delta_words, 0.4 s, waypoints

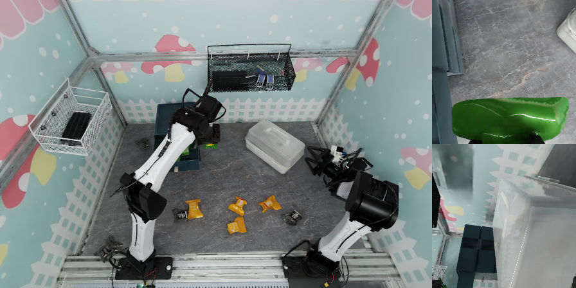R 414 740 534, -58 9 81, 21 98 4, 90. L -23 625 531, 16 86 48, 99 -15 -6, 30. Camera 883, 0 78 63, 100 0 0

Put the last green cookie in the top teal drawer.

R down 1 away 1 tipaway 0 open 1 L left 101 up 12 away 4 tipnear 2 ccw 8 tipleft 3 close 30
